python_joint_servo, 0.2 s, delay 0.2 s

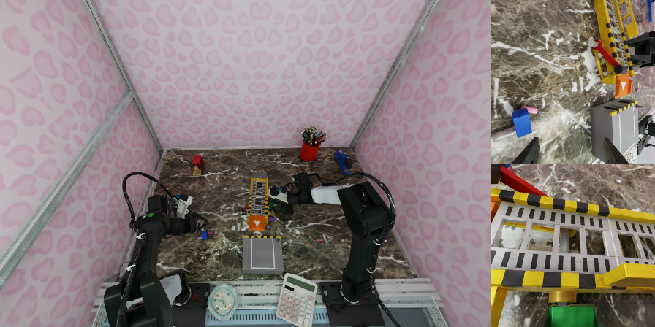R joints 19 113 59 -8 -45 -54, 344 -58 28, 8 78 -63, 99 -11 -1, 38. L joints 17 62 38 -51 46 7, 220 241 123, 37 -64 -68, -8 -75 66, 54. Camera -122 59 876, 65 1 -76, -1 -100 -2
right.servo_j([0.325, 1.973, 1.025, -0.147, -0.781, -0.936])
right.gripper.move(0.038)
left.servo_j([0.294, 1.090, 0.661, -0.892, 0.801, 0.128])
left.gripper.move(0.054)

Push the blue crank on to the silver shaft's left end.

right.gripper.move(0.025)
left.servo_j([0.316, 1.089, 0.669, -0.947, 0.730, -0.242])
left.gripper.move(0.055)
